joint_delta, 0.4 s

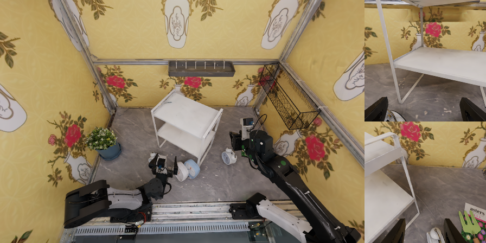R joints 27 48 56 -34 16 11, 281 -212 302, 90 15 -42, 14 -99 -4, 46. L joints -68 69 5 64 -57 2, 227 127 173, 98 -18 1, -18 -98 -3, 92. Camera -130 61 894, 64 -2 -77, -2 -100 1

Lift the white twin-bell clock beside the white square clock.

R609551641383565537499 L355496514526414530500
